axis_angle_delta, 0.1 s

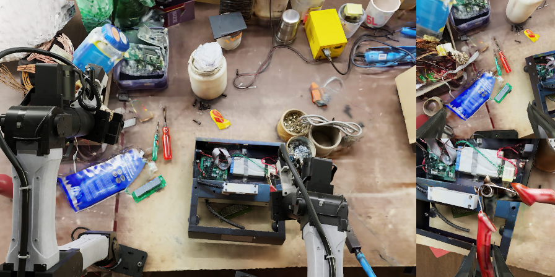R 227 -159 153, 18 28 -94, 35 -91 -21, 17. L 266 274 308, 46 -1 -89, -1 -100 1, 92. Camera 19 -42 1019, 35 10 -93, 27 -96 0

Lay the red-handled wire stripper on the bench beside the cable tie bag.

right position: -2.0 2.3 1.3; rotation: -0.23 -0.53 0.82 2.2; gripper: 0.3
left position: 0.0 0.0 0.0
